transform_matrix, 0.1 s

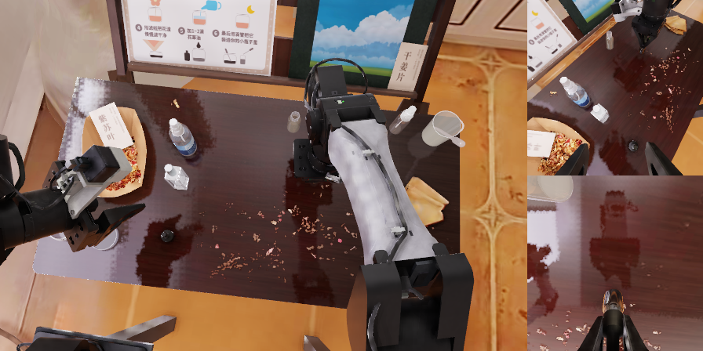R 379 -127 44, -2 0 -100, 14 -99 -1, 18. L 269 153 206, 46 -57 -68, -77 -63 2, 53. Camera 179 -53 760, 24 3 -97, 14 -99 0
right matrix: 0.990 0.140 -0.021 0.379 0.140 -0.990 0.003 -0.127 -0.020 -0.006 -1.000 0.044; gripper: 0.018
left matrix: 0.439 -0.774 0.457 0.269 -0.518 -0.633 -0.575 0.153 0.734 0.015 -0.679 0.206; gripper: 0.053

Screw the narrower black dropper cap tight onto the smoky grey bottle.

right matrix: 0.983 -0.182 -0.008 0.383 -0.181 -0.983 0.010 -0.125 -0.010 -0.008 -1.000 0.043; gripper: 0.014
left matrix: 0.439 -0.774 0.457 0.269 -0.518 -0.633 -0.575 0.153 0.734 0.016 -0.679 0.206
